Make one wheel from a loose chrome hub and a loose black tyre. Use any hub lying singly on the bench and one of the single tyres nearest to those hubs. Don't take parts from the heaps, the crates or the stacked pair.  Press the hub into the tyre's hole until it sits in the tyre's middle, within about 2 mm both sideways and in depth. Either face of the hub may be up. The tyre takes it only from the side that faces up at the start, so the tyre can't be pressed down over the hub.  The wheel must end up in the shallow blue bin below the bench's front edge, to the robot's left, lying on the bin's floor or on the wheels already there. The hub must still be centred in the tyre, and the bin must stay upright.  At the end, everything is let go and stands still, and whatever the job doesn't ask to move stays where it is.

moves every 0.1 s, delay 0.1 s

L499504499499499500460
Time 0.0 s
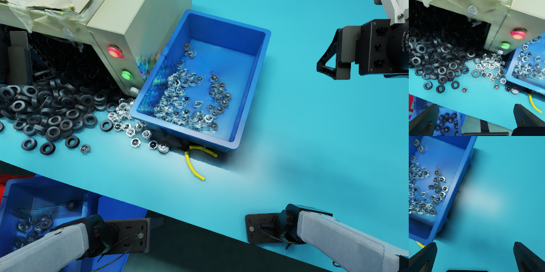C569 R563566312496588548600501507092 L426566305498589546600501502092

L497508498498498499460
L493520496495495498470
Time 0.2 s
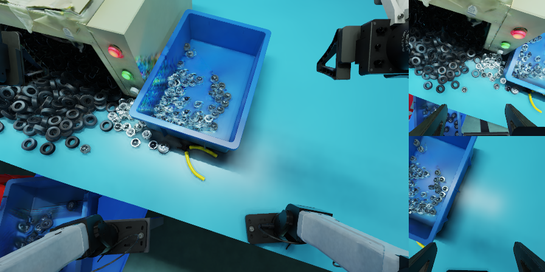C569 R563566312496588548600501507092 L426568304498590544600501502053

L490528494493492498487
L484541492489488497494
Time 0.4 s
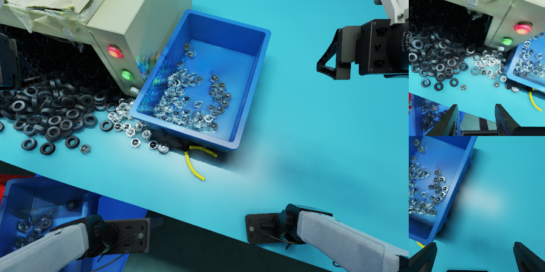C569 R563566312496588548600501507092 L425571304499591541600499504044

L480549489487485497500
L476559487484482497500
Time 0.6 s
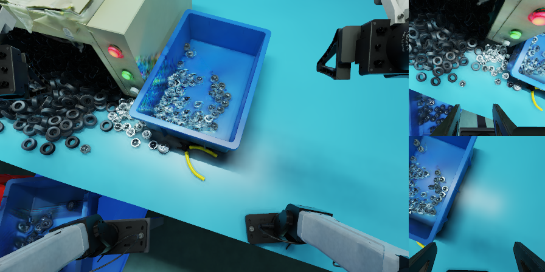C569 R563566312496588548600501507092 L423581301499594533599497512040

L474567486482481496500
L474570486481480496500
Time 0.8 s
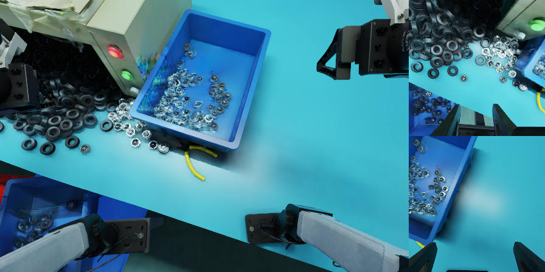C569 R563566312496588548600501507092 L419592299499597523598496521040

L475570485481479496500
L480564487483481497500
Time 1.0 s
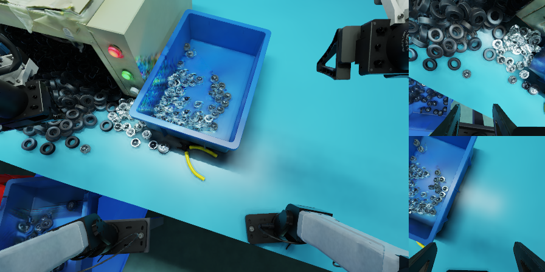C569 R563566312496588548600501507092 L415605296500599512595496531040

L483559488484483497500
L488551492490488499500
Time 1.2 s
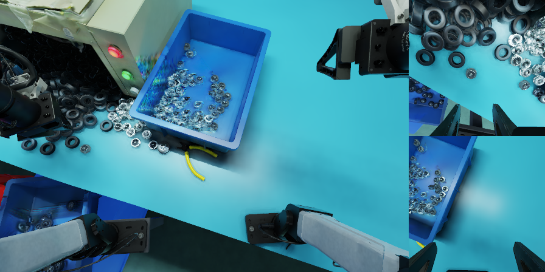C569 R563566312496588548600501507092 L413613295501600505592497538040

L491545494495493500500
L495535495498496501500
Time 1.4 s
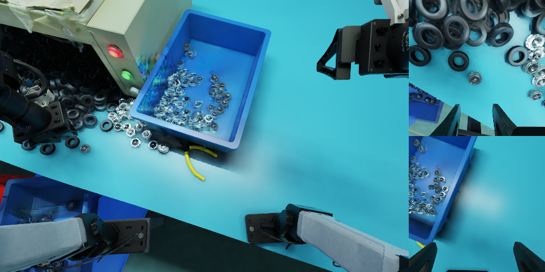C569 R563566312496588548600501507092 L412624294502600500590498544040

L496529495498498501500
L497520496
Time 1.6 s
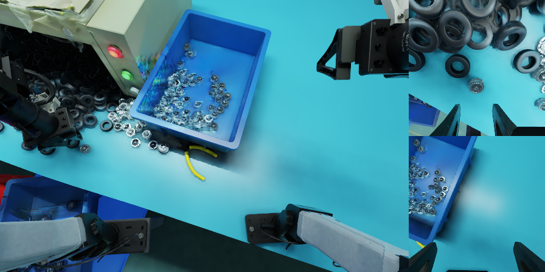C569 R563566312496588548600501507092 L411629294502600500590499544040

L497515497
L497508498
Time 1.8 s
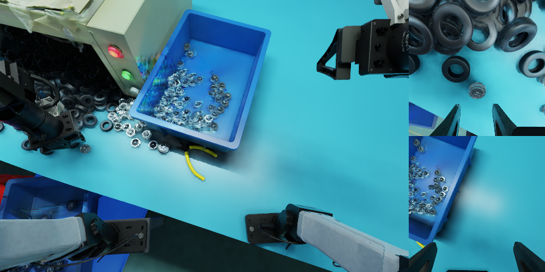C569 R563566312496588548600501507092 L411631293502600499590499544040

L497505498
L497503498
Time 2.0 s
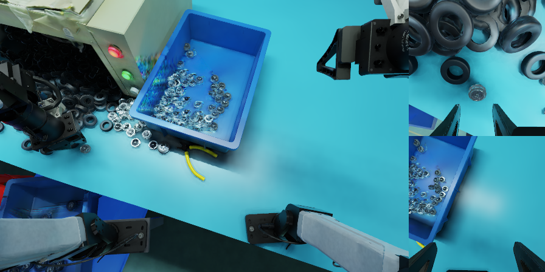C569 R563566312496588548600501507092 L412632293502600499590499544040

L497503499
L497503499
L497503499
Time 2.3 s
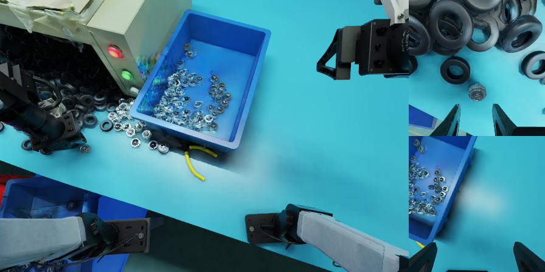C569 R563566312496588548600501507092 L411632293502600499590499544040

L497502498
L498501499
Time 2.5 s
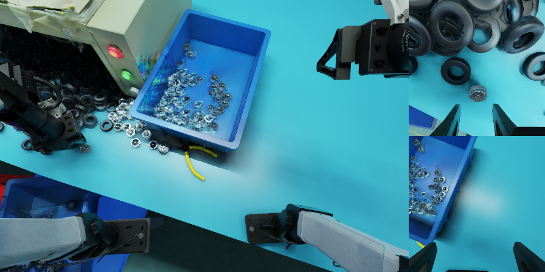C569 R563566312496588548600501507092 L411632293501600498589499545040

hold
hold
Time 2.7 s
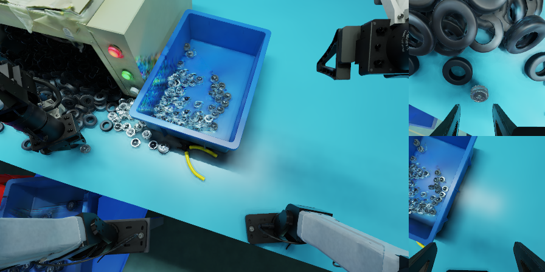C569 R563566312496588548600501507092 L411632293501600498589500545040

hold
L502503499
L505506497
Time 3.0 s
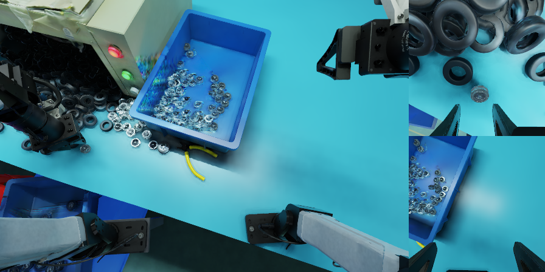C569 R563566312496588548600501507092 L411633293501600498589500545040

L506510496
L506510498
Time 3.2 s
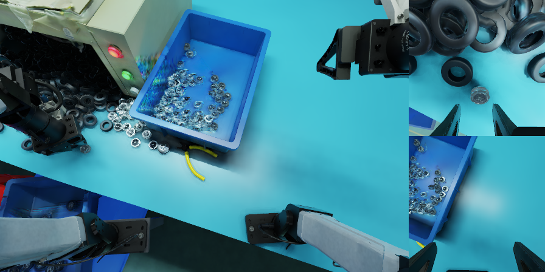C569 R563566312496588548600501507092 L411634292501600498589500546040

L504507500
L503506500
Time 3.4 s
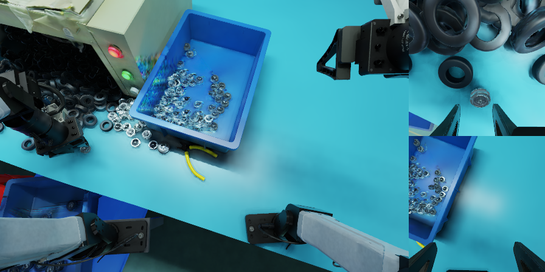C569 R563566312496588548600501507092 L411636291501600498589500546040

L503507500
L503508500
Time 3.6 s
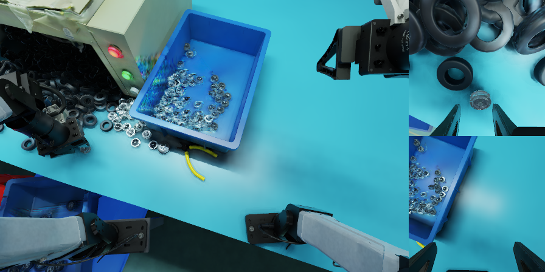C569 R563566312496588548600501507092 L411637291501600499588500547040

L503508500
L503507500
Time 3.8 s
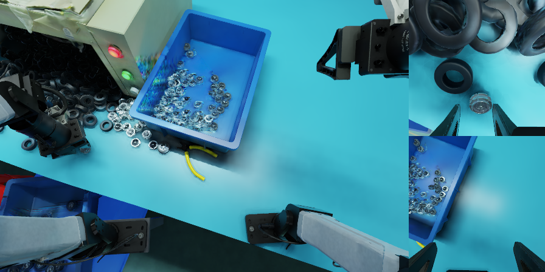C569 R563566312496588548600501507092 L411639291501600498588500547040

L503504500
L503502501
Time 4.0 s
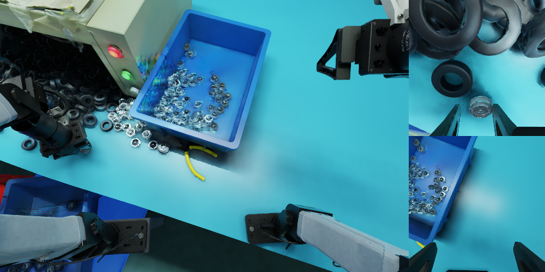C569 R563566312496588548600501507092 L412640291501600498588500547040

L503500501
L503500501
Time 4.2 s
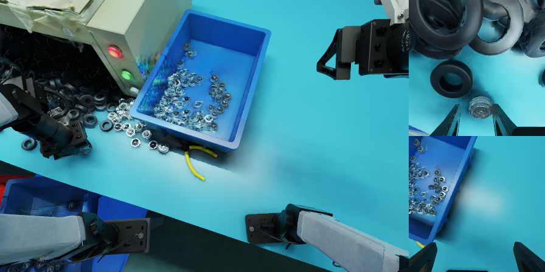C569 R563566312496588548600501507092 L412640291501600498588500547040

L503500501
L503500501
L502500501
L502499501
hold
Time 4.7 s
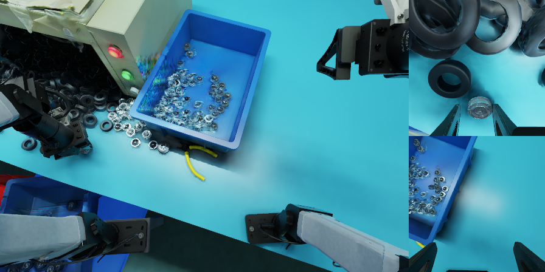C569 R563566312496588548600501507092 L412640291501600498589500546040

hold
hold
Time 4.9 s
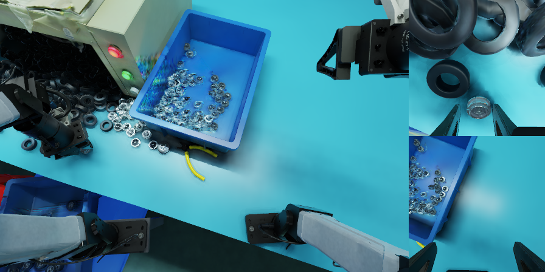C569 R563566312496588548600501507092 L412640291501600498589500546040

L500499501500500500475
L500499501500500500475
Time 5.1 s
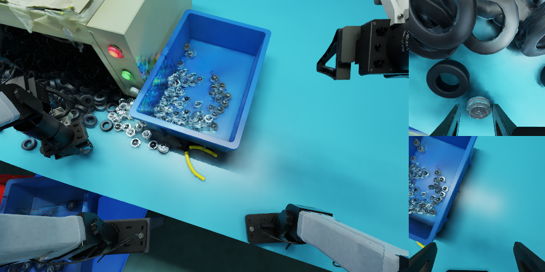C569 R563566312496588548600501507092 L412640291501600498589500546027

L500499501500500500488
L500499501500500500494
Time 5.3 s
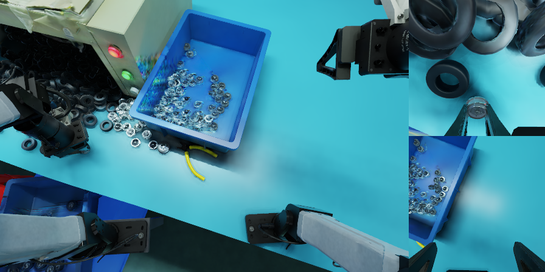C569 R563566312496588548600501507092 L412640291501600498589500546022

L499499501500500500494
L499499501501499500494
L499495501501500500504
L499492500
L496481503
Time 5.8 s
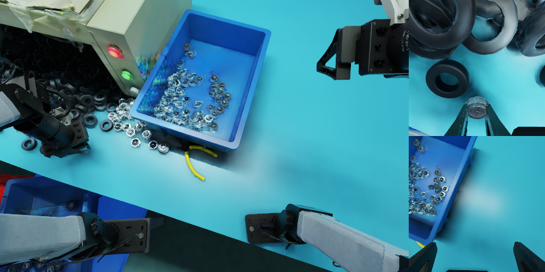C569 R563566312496588548600501507092 L412640291501600497589500546022

L492470506
L479471516504500501500
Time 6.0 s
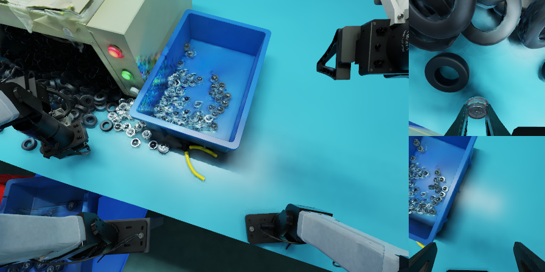C569 R563566312496588548600501507092 L413637290503600494589500546022

L469477522505500502500
L468490519504500502500
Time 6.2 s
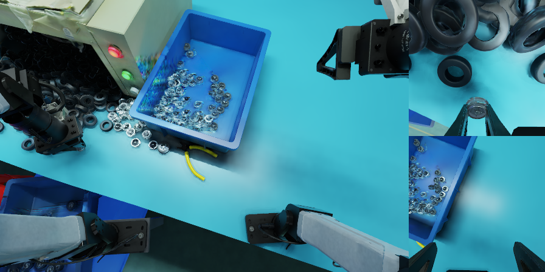C569 R563566312496588548600501507092 L408632294501600498588500547022

L475503512
L485507505
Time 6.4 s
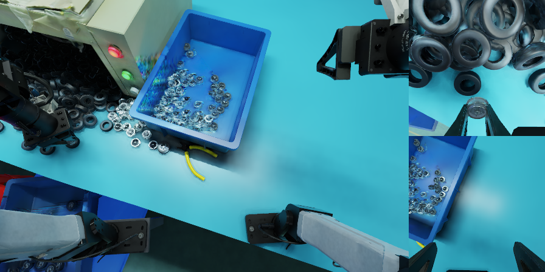C569 R563566312496588548600501507092 L405633296501600498588500547022

L490505504
L492501505502502501500
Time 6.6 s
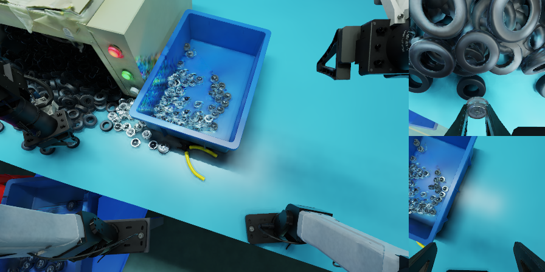C569 R563566312496588548600501507092 L404635296502600496588500547022

L493500504
L493499503
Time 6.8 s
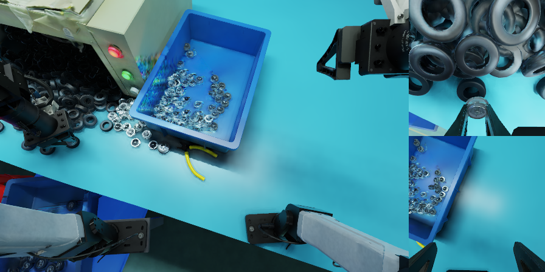C569 R563566312496588548600501507092 L404635296502600497589500546022

L493499503
L493499503
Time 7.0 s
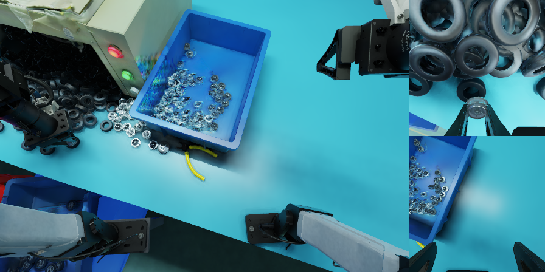C569 R563566312496588548600501507092 L404635296502600497589500546022

L493499503
L495499503
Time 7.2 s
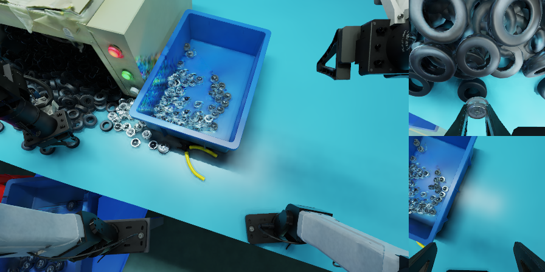C569 R563566312496588548600501507092 L403635296502600497589500546022

L497498503
L498499502
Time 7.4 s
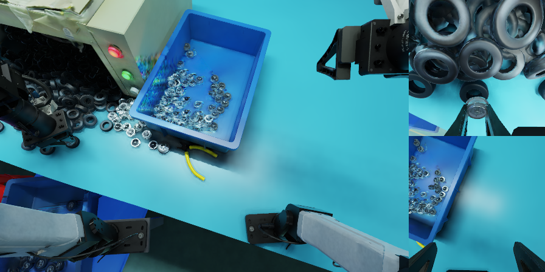C569 R563566312496588548600501507092 L403635296502600497589500546022

L499499502
L499500501
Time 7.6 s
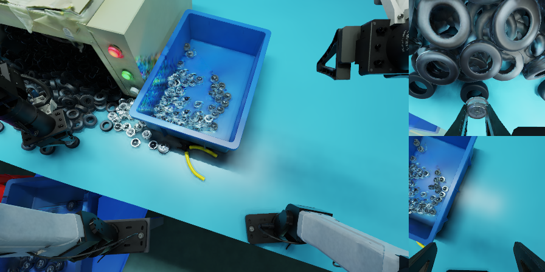C569 R563566312496588548600501507092 L403635297501600498589500546022

hold
L499501500
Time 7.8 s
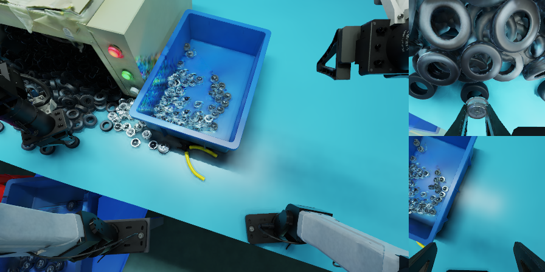C569 R563566312496588548600501507092 L402635297501600498589500546022

L498502499500499500500
L498502499
L498503499
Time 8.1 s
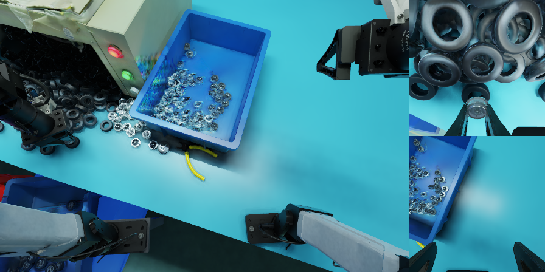C569 R563566312496588548600501507092 L402635297501600498589500546022

L500504499499499499500
L500504498
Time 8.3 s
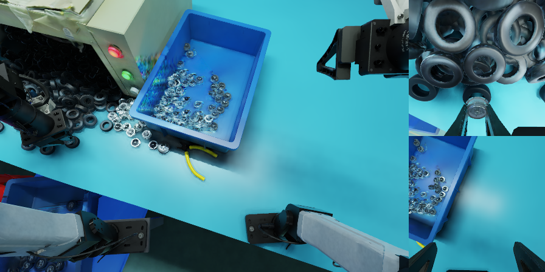C569 R563566312496588548600501507092 L401635297501600498589500546022

L501504499
L501503499
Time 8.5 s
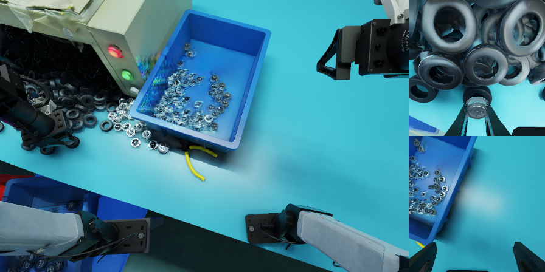C569 R563566312496588548600501507092 L401636297502600498589500547022

L501504499
L502505498499500499500
